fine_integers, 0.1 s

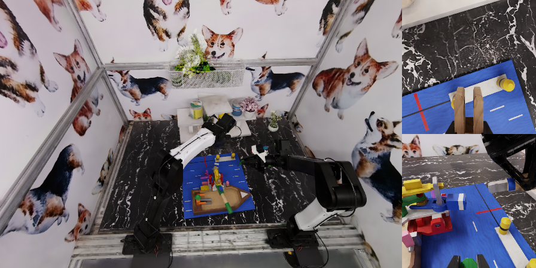R 308 -142 142, 18 96 -24, 98 -18 0, 12. L 409 -38 153, 43 -19 -88, -22 -97 10, 19. Camera -145 74 863, 66 -1 -75, -3 -100 -2
30849,-14228,14158,-15321,-12788,-12044,1221,40909,-3806,15304,28935,-2881,6952,1887

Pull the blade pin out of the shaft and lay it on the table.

30852,-14227,14152,-15321,-12788,-12044,0,38592,-2530,11079,30196,-3447,5125,0
